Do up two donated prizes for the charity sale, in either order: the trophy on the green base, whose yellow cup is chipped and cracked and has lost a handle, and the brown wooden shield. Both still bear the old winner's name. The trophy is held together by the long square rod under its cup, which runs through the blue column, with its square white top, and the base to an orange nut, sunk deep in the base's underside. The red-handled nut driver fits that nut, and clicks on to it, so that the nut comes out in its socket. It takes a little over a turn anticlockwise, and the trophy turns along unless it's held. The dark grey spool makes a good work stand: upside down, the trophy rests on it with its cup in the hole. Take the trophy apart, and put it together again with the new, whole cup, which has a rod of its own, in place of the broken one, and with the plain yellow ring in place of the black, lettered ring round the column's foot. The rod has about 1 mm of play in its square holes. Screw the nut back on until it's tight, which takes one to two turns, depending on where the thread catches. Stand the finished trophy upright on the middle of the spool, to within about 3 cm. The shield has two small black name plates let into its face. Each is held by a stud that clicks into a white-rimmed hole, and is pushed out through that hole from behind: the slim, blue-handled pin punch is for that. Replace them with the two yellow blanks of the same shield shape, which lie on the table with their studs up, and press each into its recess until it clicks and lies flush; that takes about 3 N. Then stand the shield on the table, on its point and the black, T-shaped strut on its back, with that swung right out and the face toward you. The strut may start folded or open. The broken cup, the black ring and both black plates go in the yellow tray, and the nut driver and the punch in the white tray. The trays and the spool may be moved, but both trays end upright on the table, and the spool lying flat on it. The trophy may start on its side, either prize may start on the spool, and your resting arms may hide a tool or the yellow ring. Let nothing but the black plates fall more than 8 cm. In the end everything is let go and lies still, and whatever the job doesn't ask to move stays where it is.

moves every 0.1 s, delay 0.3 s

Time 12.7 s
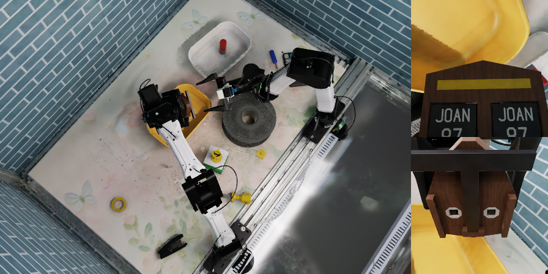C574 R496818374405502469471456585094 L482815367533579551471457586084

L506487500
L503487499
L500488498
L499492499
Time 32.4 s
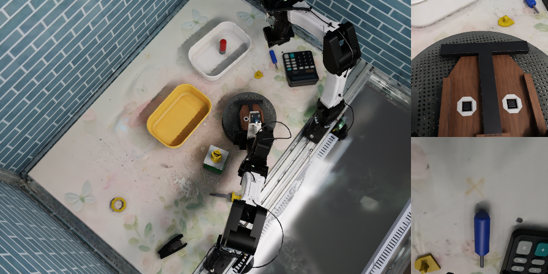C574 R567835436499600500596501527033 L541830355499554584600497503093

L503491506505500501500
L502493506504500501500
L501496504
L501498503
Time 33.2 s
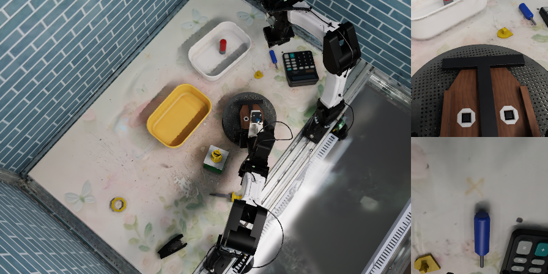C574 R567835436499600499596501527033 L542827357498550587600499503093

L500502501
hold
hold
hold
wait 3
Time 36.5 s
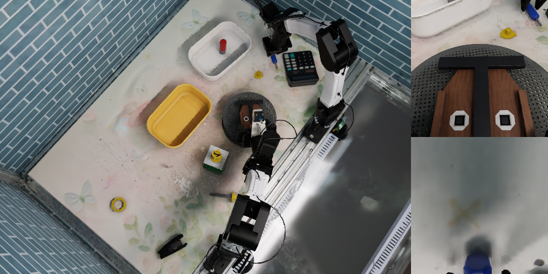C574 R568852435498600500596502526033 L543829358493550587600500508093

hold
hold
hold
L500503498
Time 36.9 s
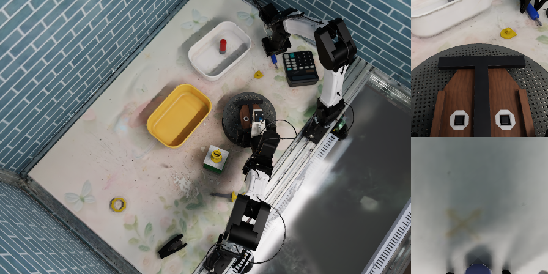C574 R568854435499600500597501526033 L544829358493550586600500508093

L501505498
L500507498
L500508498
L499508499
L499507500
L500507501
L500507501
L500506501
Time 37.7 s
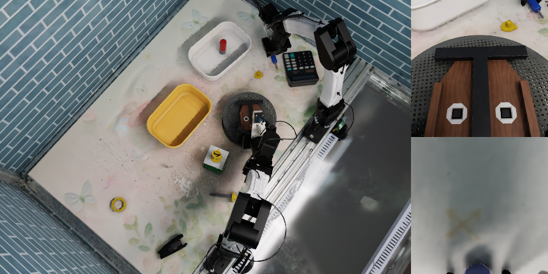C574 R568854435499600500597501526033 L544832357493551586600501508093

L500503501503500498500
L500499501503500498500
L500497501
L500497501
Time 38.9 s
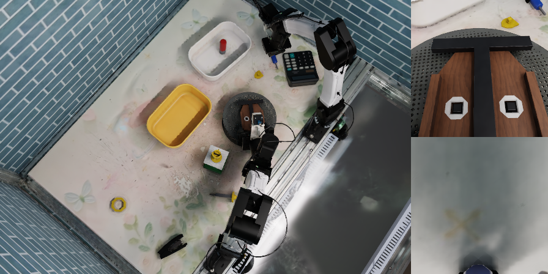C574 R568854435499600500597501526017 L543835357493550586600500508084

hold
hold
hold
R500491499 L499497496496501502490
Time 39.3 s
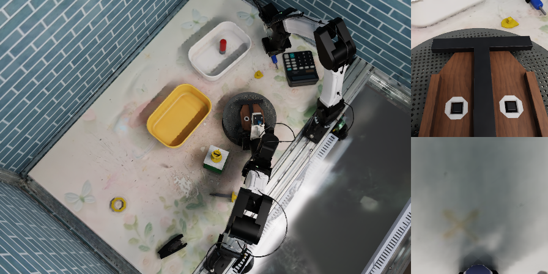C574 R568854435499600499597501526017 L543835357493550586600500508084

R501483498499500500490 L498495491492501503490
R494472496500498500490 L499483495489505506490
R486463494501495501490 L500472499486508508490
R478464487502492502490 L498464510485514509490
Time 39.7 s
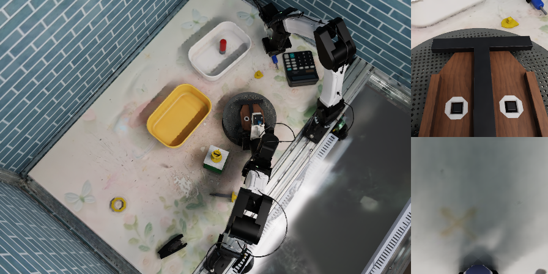C574 R569853435500600498597500525017 L543835357493551586600500508084

R473467480502489502490 L493458520485518509490
R479475482502491502490 L492466515489515507490
R482479485502492502490 L490474514489519507490
R484481487503493502490 L489485512486523508490
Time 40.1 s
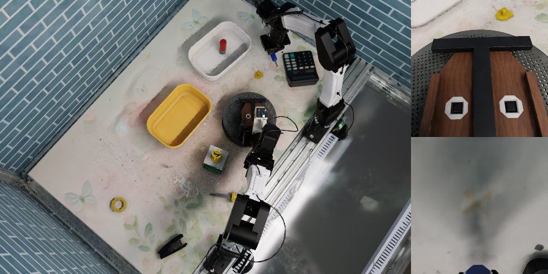C574 R564846432501600497595500531017 L543827360497562578600507499084

R484482489503494503490 L483489515484527507490
R485483491504494503490 L476488517486528505490
R487475495503496505490 L475492511487530502490
R487467498502497506490 L476496507487532500490
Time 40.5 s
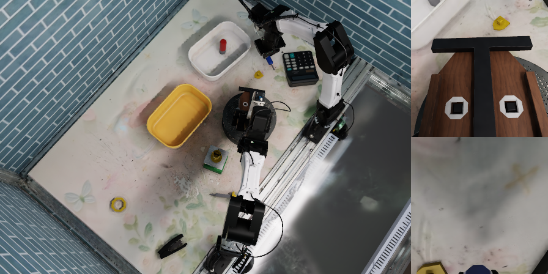C574 R559844427503600495592500539017 L537820367505571571598511482084

R476461503504497512490 L479497503490532497490
R466459505505495516490 L481497499493530494490
R462462504505494518490 L485496496496528493490
R456465504506492520490 L482494496499526491490
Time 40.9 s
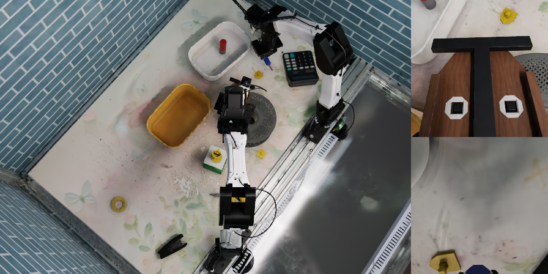C574 R556840427500600496591501541017 L524818374518579559591509460084

R453469504507491522490 L477492499503524489490
R453472504507491522490 L477491499504521488490
R454473504508491522490 L474493498505518488490
R454472505508491522490 L475493498507516488490
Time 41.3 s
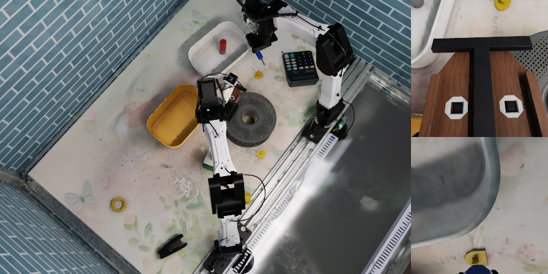C574 R546833429487599497588513545017 L514819375534579551582502442084

R454472505509490523490 L474494498508514487490
R460473504508491520490 L482493497507512489490
R460473503509491521490 L481494496508510488490
R458471502509490522490 L480495494509510488490
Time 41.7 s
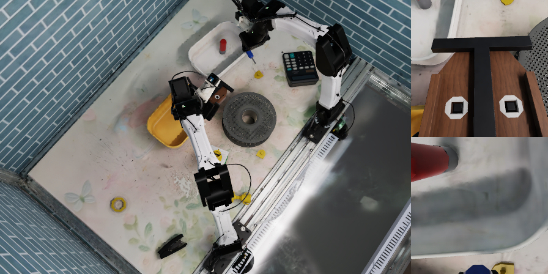C574 R538830429474597498584523550017 L502820376543575550576499435084

R455470501509489524490 L474497494511510486490
R464473500508491520490 L482495494509508488490
R461471498509489522490 L482499491510508487490
R456469495510487525490 L485500490512509486490
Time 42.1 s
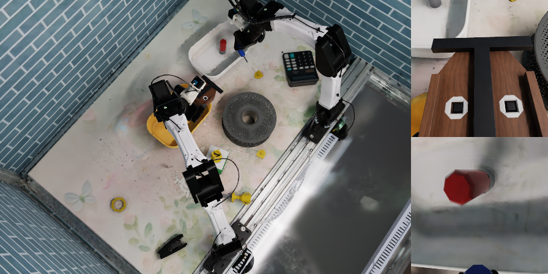C574 R528827429460592499575534556017 L490823377551568552572499431084

R462472494509488522490 L493496493512509487490
R459468491510486524490 L495501493511507488490
R456465490510485526490 L497503492510506489490
R453462487511483529490 L503502494509505490490
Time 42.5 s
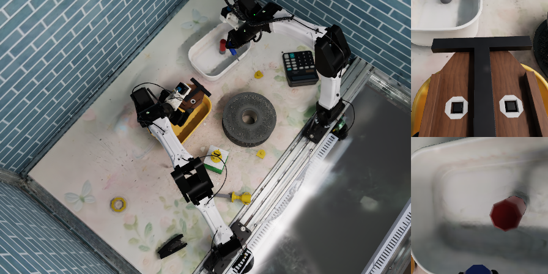C574 R519825429447585498566542563017 L481828375557561555570499428084

R452459484512481531490 L507506494506505490490
R454458481512481532490 L509504494504504490490
R456455479513480532490 L509498496504504491490
R459454477514480532490 L509495495503503491490
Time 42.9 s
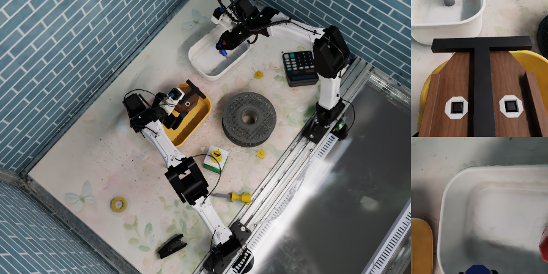C574 R509821425434575494550549571017 L478831373559557557568502427084

R461452475514479532490 L509494495503503491490
R465452472514479532490 L509494495502502491490
R469452470514479532490 L509494495502502491490
R473455467515479532490 L508494495502502492490
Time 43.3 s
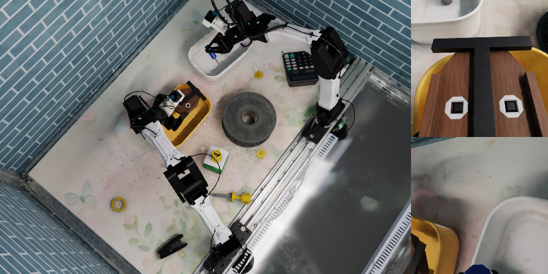C574 R499816420421560487527553580017 L478832374560556557567504426084

R477455466515479532490 L505493497502502494490
R481455464515479532490 L504494498501501495490
R484455463516478532490 L503496499500501497490
R488458461516478531490 L502497500
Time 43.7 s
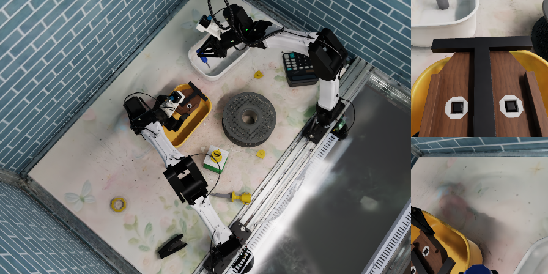C574 R493811412413544477502551586017 L479831373563552557567501425084

R491461459516479530490
R495466458515479529490 L499499502
R498470457515479528490 L499499502
R502473457515480528490 L499499502
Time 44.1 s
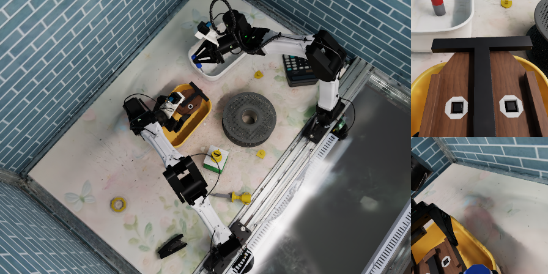C574 R489805404411529466480542588017 L480830372566550557566499425084

R504478456514480527490
R506482456514481525490
R507485458513482524490
R508487461512485522490
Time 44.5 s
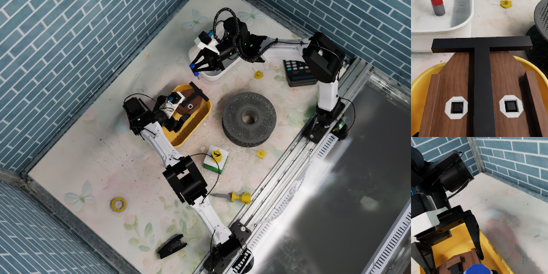C574 R489801391414514450455527585017 L480830372566550557566499425084

R508490464511487521490
R504494468510489518490
R501498471508491515490
R501496479506494512490
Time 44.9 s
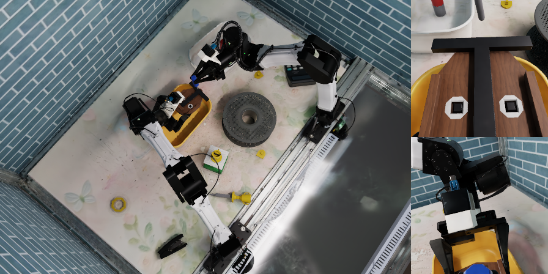C574 R490802381421507439440514579017 L480830372566550557566499425084

R499497483505496510490
R496496485504498509490
R496496487504498508490
R495496487504499508490
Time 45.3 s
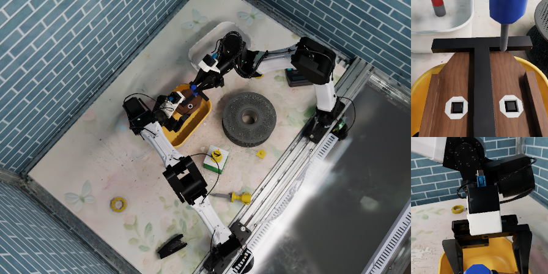C574 R490804375425504434435508575017 L480830372566550557566499425084

R495493490504500508490
R494492491504500508490
R493492491504500508490
R493491491504500509490
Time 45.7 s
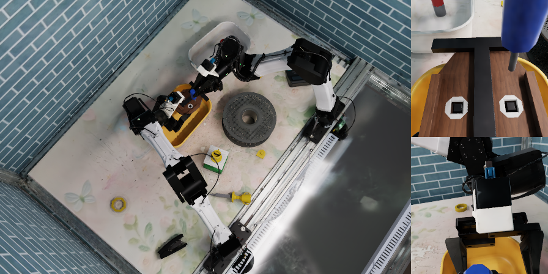C574 R489807372426504433433508574017 L480830372565550557566499425084

R492489491504500510490
R493485492504500510490
R494483494504500510490
R496482496504500510490
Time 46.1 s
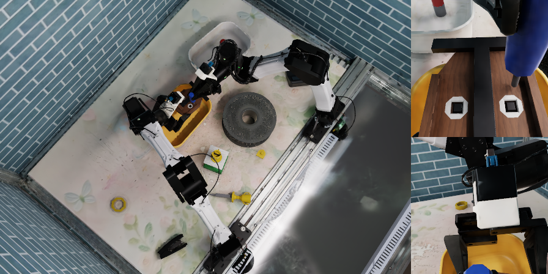C574 R487810370426505433433509574017 L480830372565550557566499425084

R497482496504500510490
R497483496503500509490
R497483496503500509490
R498485496503500508490
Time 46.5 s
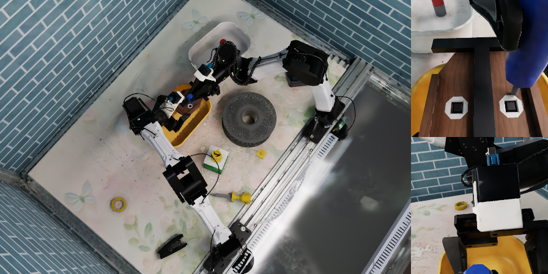C574 R487810370426505433433508574017 L480830372565550557566499425084

R499488498502500506490
R499492500501500504490
R500494500
R500497500
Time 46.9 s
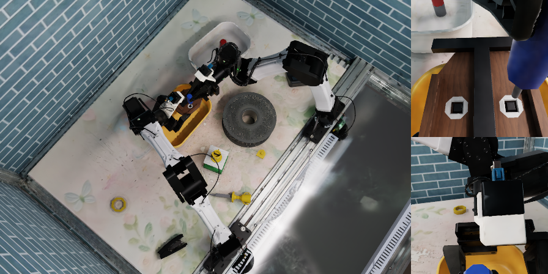C574 R486807369426502432433502574017 L480830372565550557566499425084

hold
hold
hold
hold
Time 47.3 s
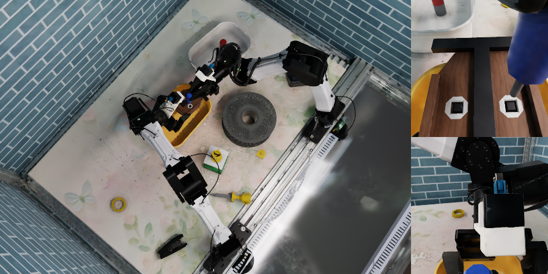C574 R486805369426500433433499574017 L480830372565550557566499425084

R501504500
R501506499
R501508499499499499490
R501509499
R501511499
R501511499
R501510499
R502509498
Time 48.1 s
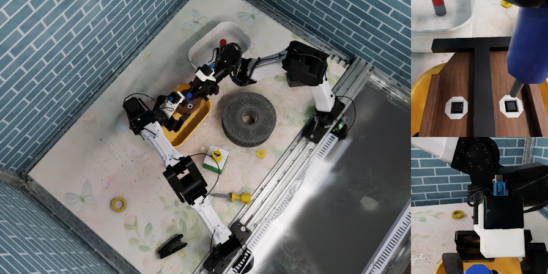C574 R486805369426500433433499574017 L480830372565550557566499425084

R502509498
R502509498
R502509498
R502509498
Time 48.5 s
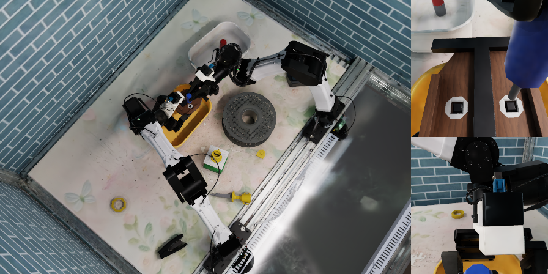C574 R485806369426500433433499574017 L480830372565550557566499425084

R502507499
R502505499
R501503499
hold
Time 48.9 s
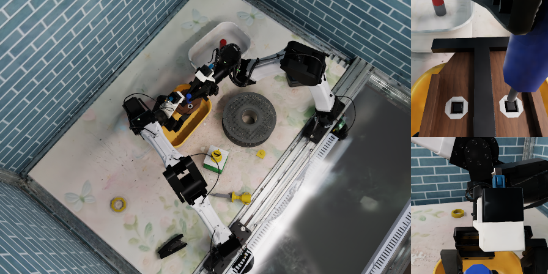C574 R485807369426500433433500574017 L480830372565550557566499425084

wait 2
R501503499
R501505499
R500506499
R500505499
R500504500
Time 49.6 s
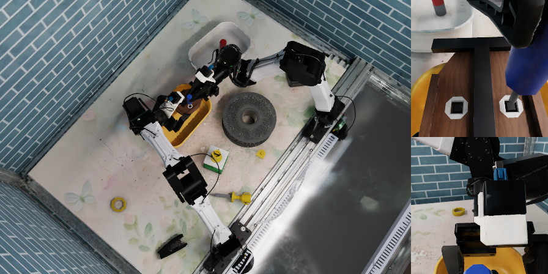C574 R486808369426500432432501574017 L480830372565550557566499425084

R500503500
R500504500
R500506500
R500509500
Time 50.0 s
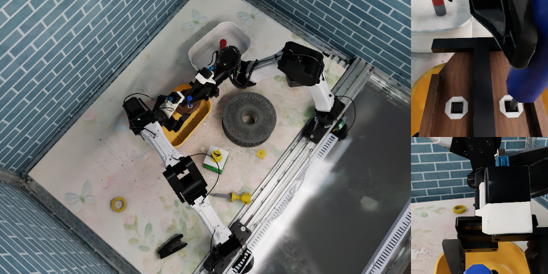C574 R486811368426501432432501574017 L480830372565550557566499425084

R500511501
R500511501
R500513501 L501498500
R500514501499501497490 L501497500
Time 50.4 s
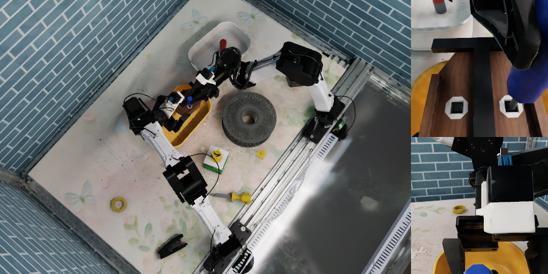C574 R486811368427499432432499573017 L480831372564551557566500425084

R499514501499501496490 L502497501
R499510501499501497490 L502497501
R499504501 L501498501
hold
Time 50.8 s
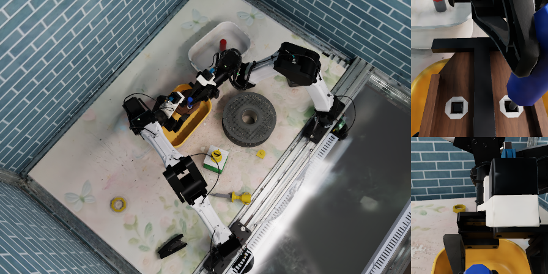C574 R486814368427500432432500573017 L480831372564551557566499425084

hold
hold
hold
hold
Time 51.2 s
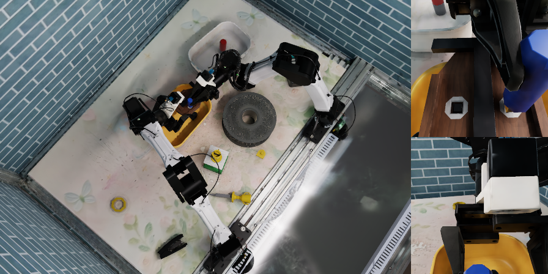C574 R486815368427500432432500573017 L480830372565550557566499425084

R500493500
R501485500
R501478500
R501469500
R501466500501499504490
R501467499502499505490
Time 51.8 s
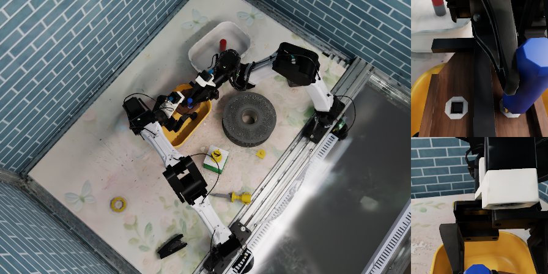C574 R486816368426502433433503574017 L480830372565550557566499425084

R501469499502499506490 L499502500
R501469499502498506490 L499502500
R501468499502498506490 L499502500
R501467499502498506490 L498502500
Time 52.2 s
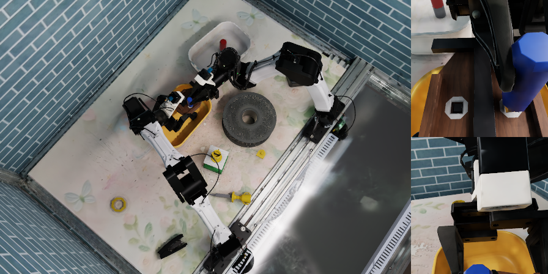C574 R486814369425503433434506575017 L480829372566549557566499425084

R498465503502498506490 L499502500
R494464508502498506490 L499502500
R490463513503499507490 L499502500
R488465516503499506490 L499502499
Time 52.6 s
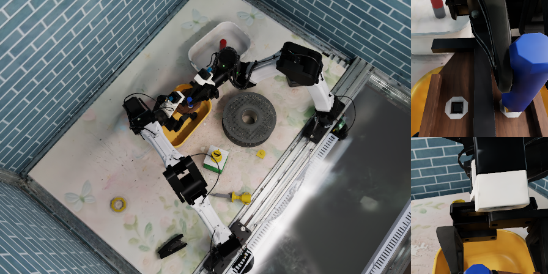C574 R486814369425504433434507575017 L480829372566549557566499425084

R488469516502500506490 L500502499
R489474517502501506490 L501502498
R491485516502501504490 L501502498
R493495514 L501502498
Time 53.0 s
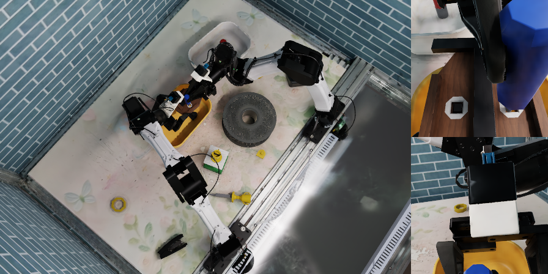C574 R482808370427502431431505573017 L479829373565549558566501425084

R493500511 L501502499
R494500511
R495497509
R497495508501500503490
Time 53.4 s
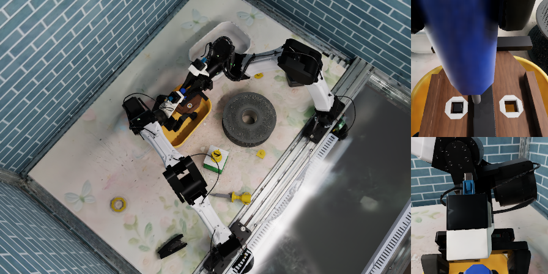C574 R480806373427501432432503573017 L480830372565550557566500425084

R498494506502500503490
R498493506502500504490
R498492506502500504490
R498492506502500504490
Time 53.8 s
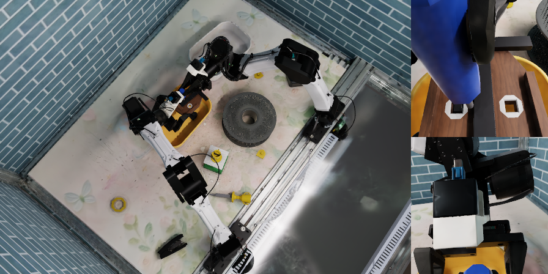C574 R479809374427502432432505573017 L480830372565550557566500425084

R498491506502500504490
R498490506502500504490
R498490506502500505490
R499491505502500504490
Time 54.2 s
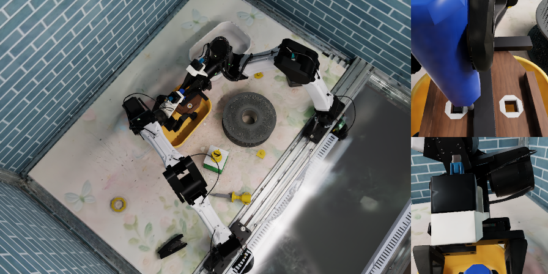C574 R479809374427502432432505573017 L480830372565550557566500425084

R500494503501500503490
R500496501
R500497500
hold
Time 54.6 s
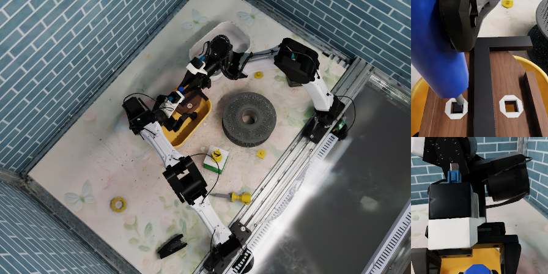C574 R479807376427501432432503573017 L480830372565550557566500425084

hold
hold
hold
R499502501
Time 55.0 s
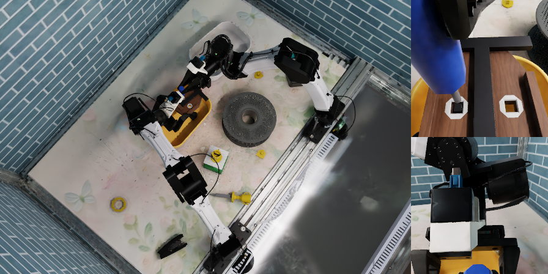C574 R479807376427500432432501573017 L480830372565550557566500425084

R498504502
R499504502
R499505502
R500504501
R500503501
R500502501
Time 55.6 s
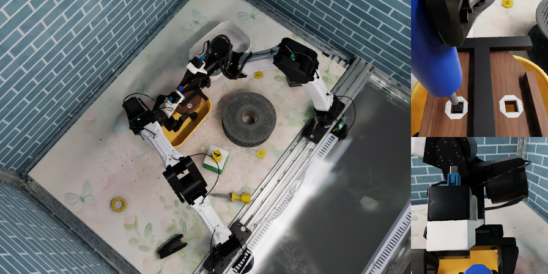C574 R479807376427500432432501573017 L480830372565550557566500425084

R500502500
hold
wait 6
R501503500501501500490
R501505500
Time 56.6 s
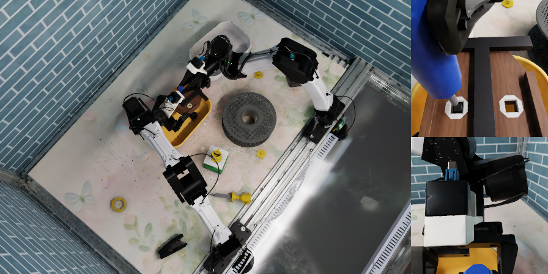C574 R479808376427500432432501573017 L480830372565550557566500425084

R501506500
R501508500
R501510500
R501511500
R502511499
R502512499
R502513499
R502516499
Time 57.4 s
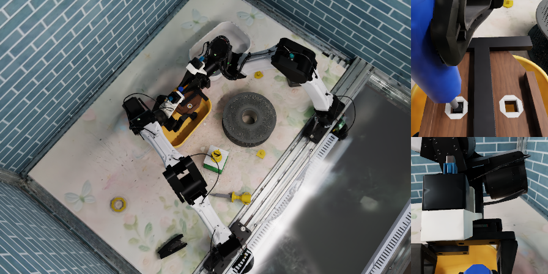C574 R478810376427500432432502573017 L480830372565550557566500425084

R503514499
R503515499
R503516499 L500497500
R503516499 L500497500
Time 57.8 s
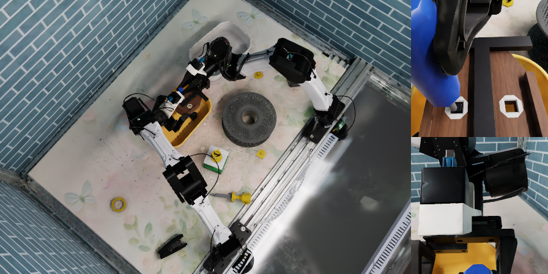C574 R478811376427500432432500573017 L480830372565550557566499425084

R503515499 L501497500
R503514499499501497490 L501496500
R502514500499501497490 L501496500
R502514499499501497490 L501496500
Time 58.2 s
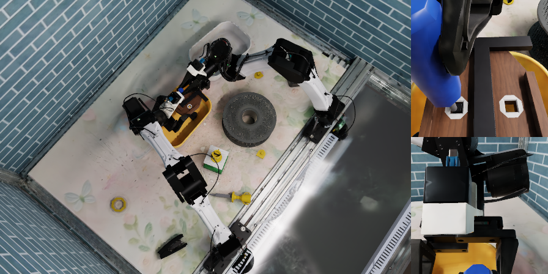C574 R478811376427499431431498573017 L479831372565551557566499425084

R502514500499501496490 L501496500
R501513500499501495490 L501496500
R500511500499501495490 L501496501
L500496501
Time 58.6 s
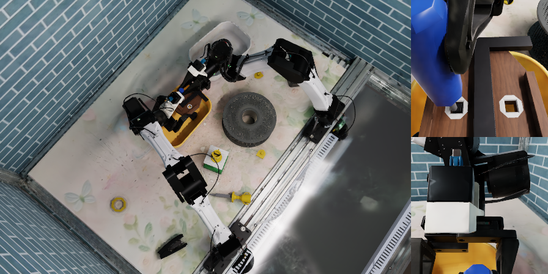C574 R479812376427498431432497573017 L480831372565551557566499425084

R499494500 L500497500
R500491500 L500497500
R500491500501500503490 L500498500
R500491500501499503490 L500498501
